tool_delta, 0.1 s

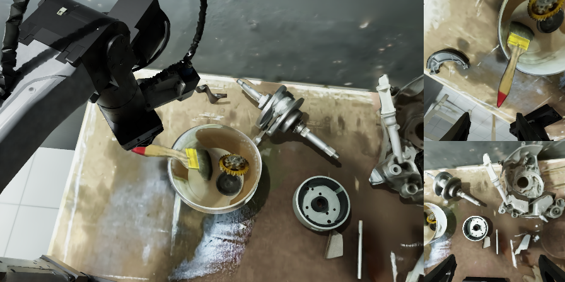R 301 386 115, 9 89 44, 98 0 -21, 93. L -120 507 218, 1 100 4, 53 3 -85, 52. Camera 700, 0 93 36, 100 0 0

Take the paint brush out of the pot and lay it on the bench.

L504510511497489521499
